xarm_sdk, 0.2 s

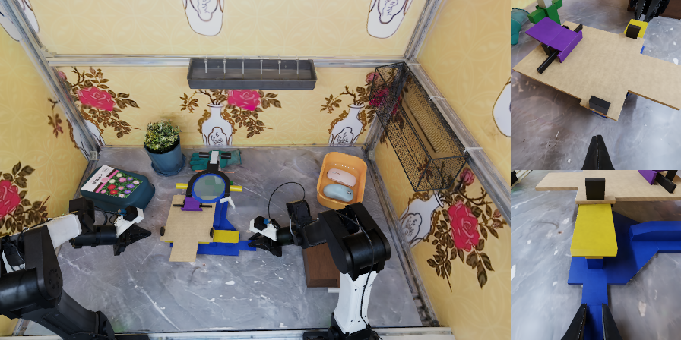R 294 -74 35, 6 89 -45, 100 -7 0, 14. L 297 251 92, 30 -79 -54, -93 -36 0, 0. Camera -133 -62 902, 64 -2 -76, -2 -100 1
right.set_servo_cartesian([294.1, -73.6, 35.2, 179.9, -63.3, 86.3])
right.set_gripper_position(128)
left.set_servo_cartesian([297.0, 251.4, 92.2, -179.9, -57.5, -69.1])
left.set_gripper_position(0)

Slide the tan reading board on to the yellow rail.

right.set_servo_cartesian([294.1, -73.7, 35.2, 180.0, -63.3, 86.3])
right.set_gripper_position(49)
left.set_servo_cartesian([309.4, 255.7, 90.5, -177.3, -66.6, -68.4])
